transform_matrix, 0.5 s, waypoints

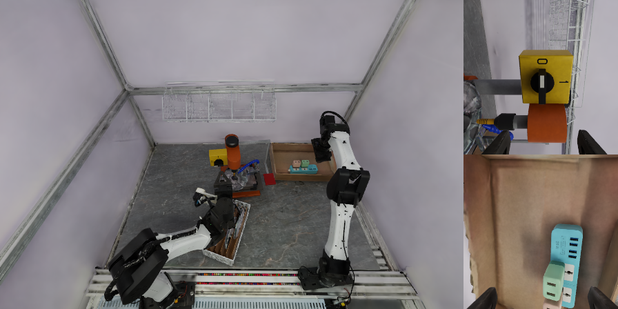R 506 -439 139, 28 -16 -95, -95 6 -29, 76. L 346 64 235, 100 1 -1, 1 -1 100, 56. Camera -93 58 882, 66 -5 -75, -10 -99 -2
right matrix: -0.106 -0.954 0.282 0.506 -0.986 0.063 -0.158 -0.439 0.132 -0.295 -0.946 0.139; gripper: 0.076
left matrix: -0.012 0.012 1.000 0.346 1.000 -0.012 0.012 0.064 0.012 1.000 -0.012 0.235; gripper: 0.056

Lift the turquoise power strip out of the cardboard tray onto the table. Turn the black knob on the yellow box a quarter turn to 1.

right matrix: -0.103 -0.974 0.202 0.500 -0.988 0.077 -0.132 -0.439 0.113 -0.213 -0.971 0.109
left matrix: -0.001 0.011 1.000 0.370 1.000 -0.019 0.001 0.066 0.019 1.000 -0.011 0.235
